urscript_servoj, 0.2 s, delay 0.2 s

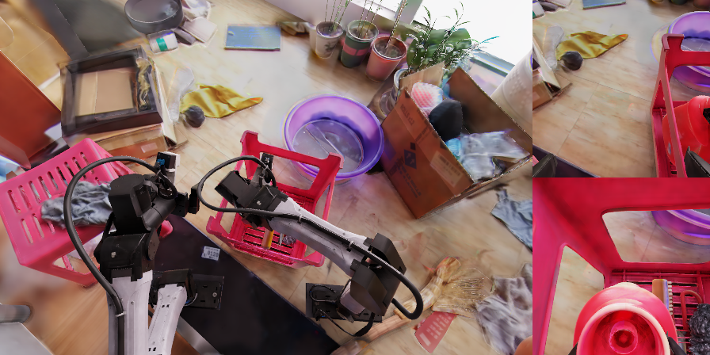R joints 57 98 80 -49 35 61, 292 44 273, 66 -2 -75, -15 -98 -11, 53. L joints 10 42 56 -49 18 12, 244 231 383, 82 -17 -54, -20 -98 1, 91. Camera -25 16 1001, 43 1 -90, 7 -100 2
servoj([1.0030, 1.7109, 1.4025, -0.8496, 0.6085, 1.0679]) # right
rq_move(109) # right
servoj([0.1675, 0.7328, 0.9814, -0.8612, 0.3148, 0.2059]) # left
rq_move(2) # left

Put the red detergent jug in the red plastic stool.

servoj([1.0150, 1.7317, 1.2708, -0.7239, 0.6458, 1.0529]) # right
rq_move(224) # right
rq_move(0) # left
